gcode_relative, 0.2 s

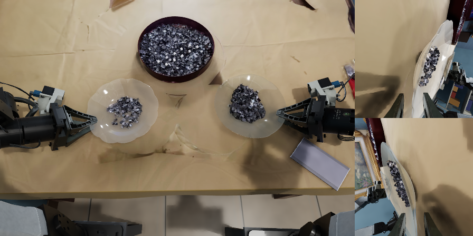R 290 -234 29, 31 80 -51, -21 -47 -86, 26. L 259 237 29, 38 -73 -57, 31 -47 82, 27. Camera 50 7 548, 40 3 -91, 3 -100 -2

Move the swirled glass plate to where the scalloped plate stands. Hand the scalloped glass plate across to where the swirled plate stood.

T1 G91 G1 X-0.3 Y0.2 Z-0.1 A0.0 B-0.2 C-0.1 S17.2
T2 G91 G1 X-0.6 Y-0.3 Z-0.5 A-0.2 B0.2 C-0.2 S17.4
